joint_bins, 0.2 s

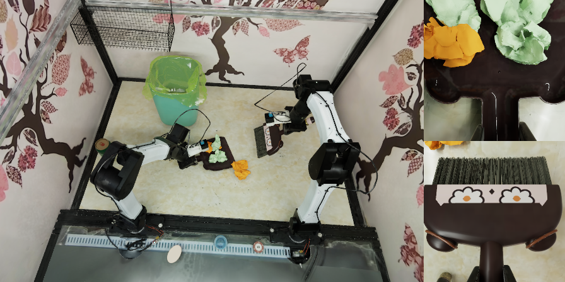R joints 4 111 110 -88 -7 -90, 360 -259 183, 0 13 -99, 100 8 1, 22. L joints -25 94 45 -17 20 39, 283 112 23, 20 -45 -87, -93 -38 -1, 29. Camera -177 28 983, 51 1 -86, 5 -100 2

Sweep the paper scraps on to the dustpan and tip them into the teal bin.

127 126 126 128 129 127 0 138 110 138 105 140 129 0
